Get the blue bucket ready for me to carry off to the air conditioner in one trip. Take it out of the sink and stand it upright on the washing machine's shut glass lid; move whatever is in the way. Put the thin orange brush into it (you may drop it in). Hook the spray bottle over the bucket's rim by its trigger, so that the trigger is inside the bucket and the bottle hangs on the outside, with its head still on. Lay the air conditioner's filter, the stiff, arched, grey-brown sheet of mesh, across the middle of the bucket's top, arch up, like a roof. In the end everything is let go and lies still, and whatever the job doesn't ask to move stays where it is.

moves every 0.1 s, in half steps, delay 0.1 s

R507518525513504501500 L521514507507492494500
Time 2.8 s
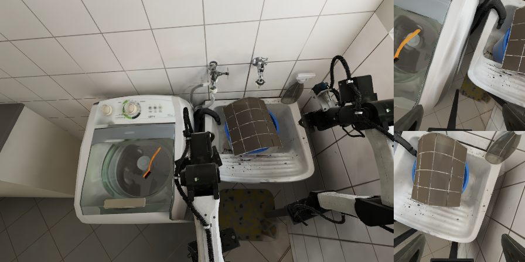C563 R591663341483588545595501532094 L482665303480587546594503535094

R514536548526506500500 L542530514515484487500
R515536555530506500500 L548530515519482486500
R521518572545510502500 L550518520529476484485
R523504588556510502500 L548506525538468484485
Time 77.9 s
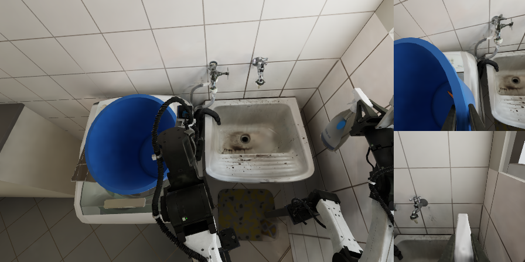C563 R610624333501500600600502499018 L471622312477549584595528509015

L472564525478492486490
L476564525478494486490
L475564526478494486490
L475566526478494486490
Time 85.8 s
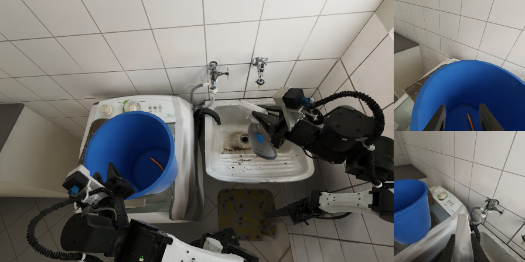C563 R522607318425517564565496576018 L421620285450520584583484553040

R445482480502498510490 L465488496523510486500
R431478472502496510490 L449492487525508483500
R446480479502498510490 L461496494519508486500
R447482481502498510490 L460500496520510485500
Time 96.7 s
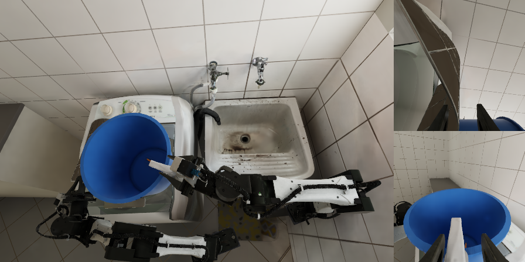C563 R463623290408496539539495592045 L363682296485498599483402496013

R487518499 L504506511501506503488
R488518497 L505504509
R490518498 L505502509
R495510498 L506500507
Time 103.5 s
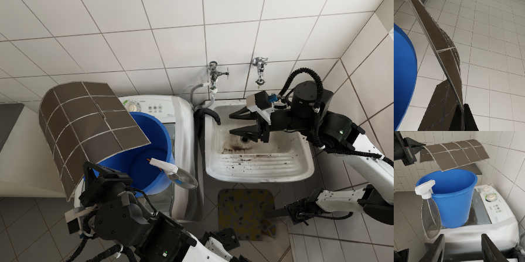C563 R509619316402517505505501600045 L426601285423499563485403481003

L578520451501464503497
L546518444502464501497
L527522442500462500497
L520524445500464500497
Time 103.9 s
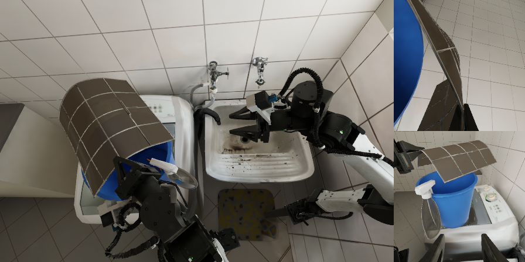C563 R509619316402517505505501600045 L438603286420498560488403481003

L523526451500470500497
L519516447502472501497
L512506442505472502497
L510500441507474503497
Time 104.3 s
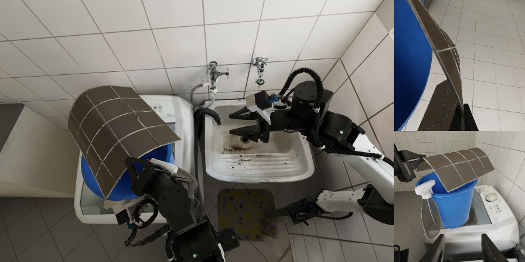C563 R509619316402517505505501600045 L444607288418501558488402485003

L509500445508476501497
L507498449510476502497
L506498450510478502497
L506500450510480502497
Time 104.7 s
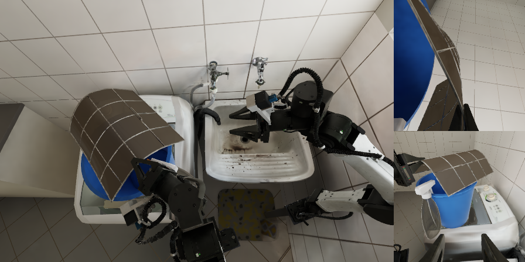C563 R509619316402517505505501600045 L447609288417501556489402486003

L501496448510480502497
L495492446512480503497
L493490447513482501497
L494492449511484500497
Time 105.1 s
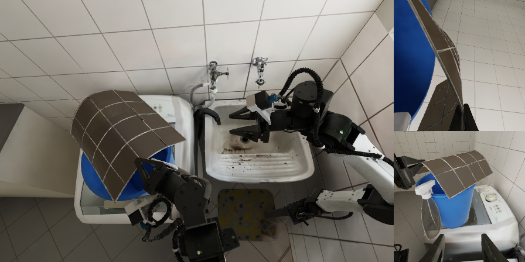C563 R508619316402517505505501600045 L447609287415500553491402485003

L495492452511486500497
L494492454511486500497
L495492461509488500497
L496496474506492501497
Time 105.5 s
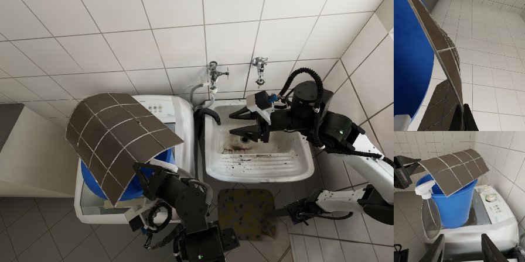C563 R508619316402517505505501600045 L447608282413498549492402481003

L497502492
L497506501
L498504504
hold
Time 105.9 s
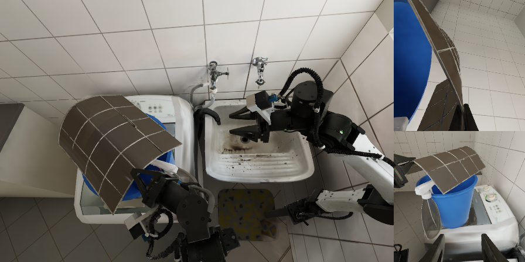C563 R508619316402517505505501600045 L447608281412497547493402480003

hold
L508516497500496500497
L512526492501492498497
L515534491500490500497
L508514482502490501497
L503508477504488502497
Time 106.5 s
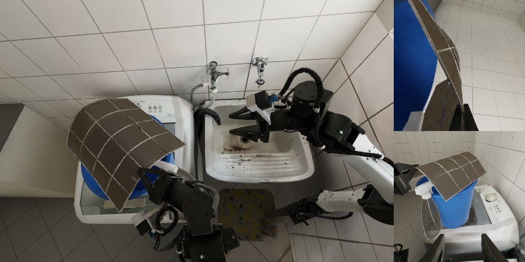C563 R508619316402517505505501600045 L449614282411498546492402481003

L503504479504490502497
L504514486501492503497
L502512490499494502497
L502512495
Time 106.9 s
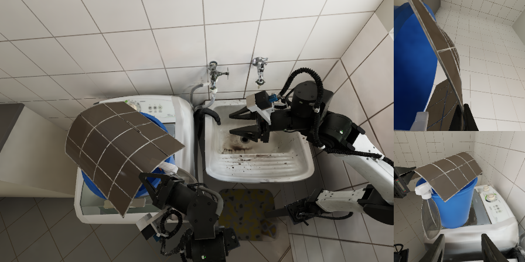C563 R508619316402517505505501600045 L449615279409497542493403478003

L502510495
L503510497
L503510497
L503508499
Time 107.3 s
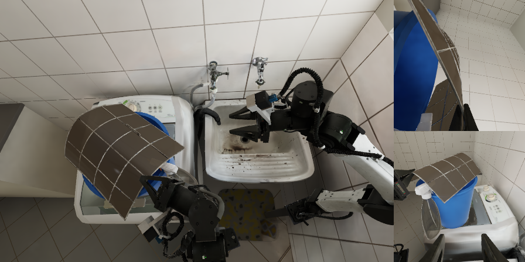C563 R508619316402517505505501600045 L449616277409496541494403476003

L502506501
L502504501
hold
hold
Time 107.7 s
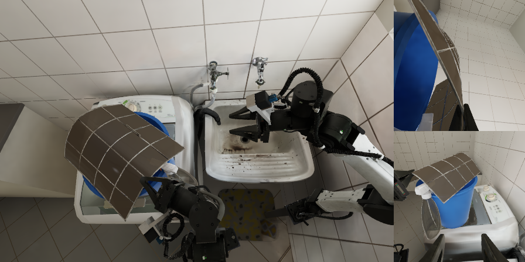C563 R508619316402517505505501600045 L449616277409495541494403476003

hold
hold
L502504501
L501504503
L501504503
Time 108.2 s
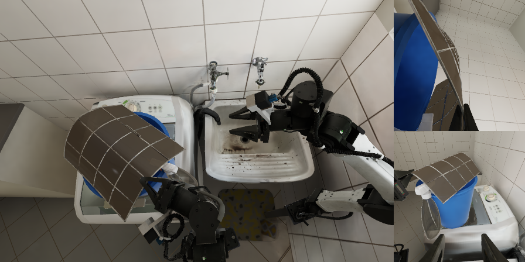C563 R508619316402517505505501600045 L449616277409495541494403477003

L501504503
hold
hold
hold
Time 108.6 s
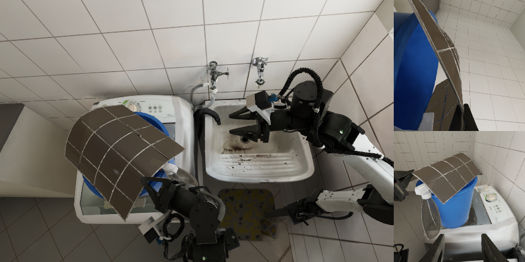C563 R508619316402517505505501600045 L450616277409495541494403477003

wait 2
L500502500498498499523
L500502500498498499523
L500502500498498499517
hold
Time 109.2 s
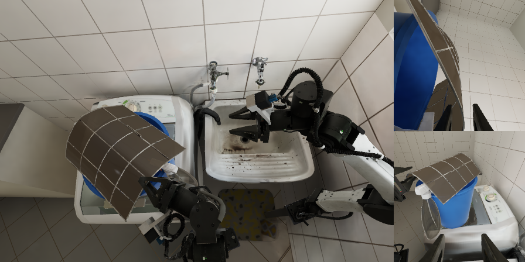C563 R508619316402517505505501600045 L450616277409496541494403477025

hold
hold
hold
hold
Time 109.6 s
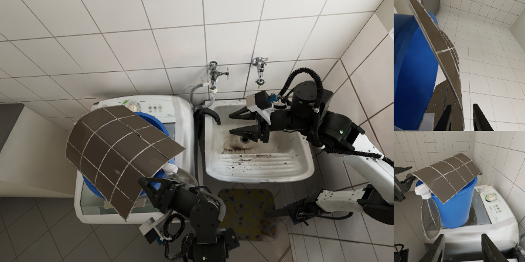C563 R508619316402517505505501600045 L450617277409496540494403477025

L520498489498508499500
L536496477498514499500
L533494471500514500500
L523484458502510501500
L516480453502506501500
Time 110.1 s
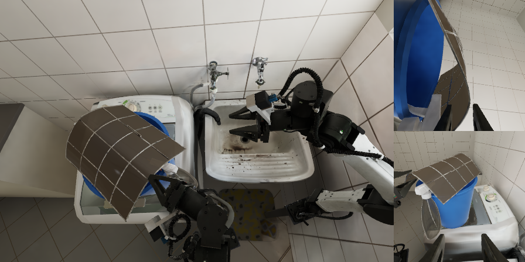C563 R508619316402517505505501600045 L456617277413496549492403479025

L520476459502508501500
L514482469499506502500
L510474463499508502500
L512464457500512500500
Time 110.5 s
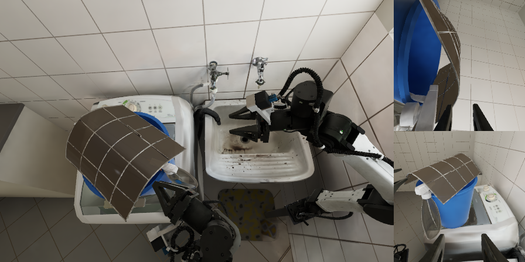C563 R508619316402517505505501600045 L460615274417496556491402480025

L506466461503510499500
L493476466
L482486472503492497500
L485488478505494498500
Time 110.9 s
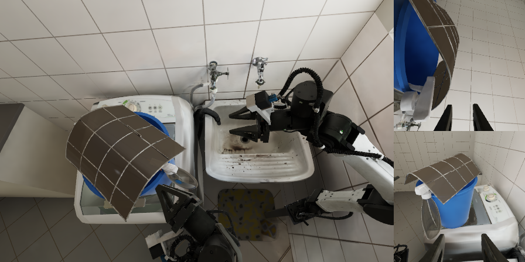C563 R508619316402517505505501600045 L463612272421497561490402482025

L488490482505496498500
L489492484505496498500
L490494487505498498500
L493494490505498498500
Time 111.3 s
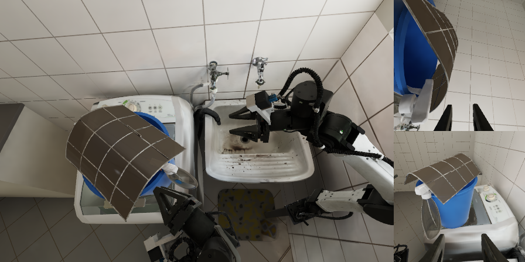C563 R508619316402517505505501600045 L462611270420496559490402481025

L498496495
L501496498
hold
hold
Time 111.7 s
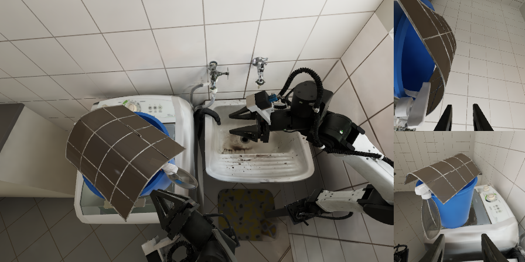C563 R508619316402517505505501600045 L461610269419496559490403479025

L503502503
L503504503
L503504503
L502504505
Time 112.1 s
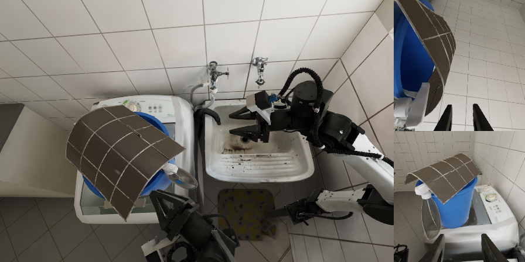C563 R508619316402517505505501600045 L461610269419496558490403478025

L502504505
L502504505
L504504506
L504504506
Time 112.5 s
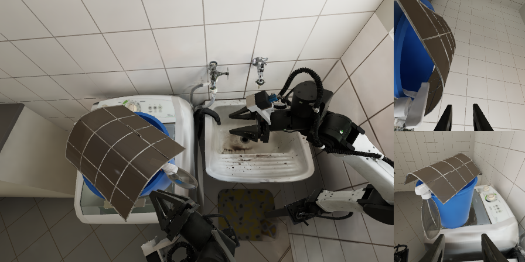C563 R508619316402517505505501600045 L461610269419496558489403478025

L502504505
L503504503
L502502505
L503500503
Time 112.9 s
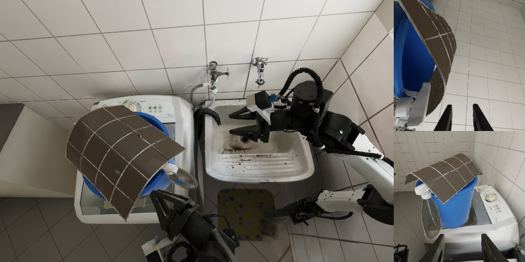C563 R508619316402517505505501600045 L461611269419496558489403479025

L503500503
L503498503
hold
hold
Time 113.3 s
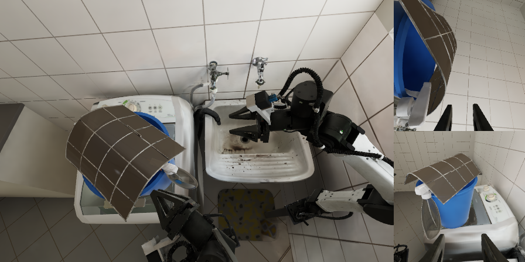C563 R508619316402517505505501600045 L461611269419496559490403479025

hold
hold
hold
hold
hold
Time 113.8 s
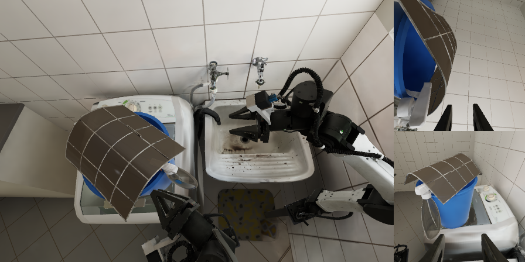C563 R508619316402517505505501600045 L461611269419496559490403480025

hold
hold
hold
hold
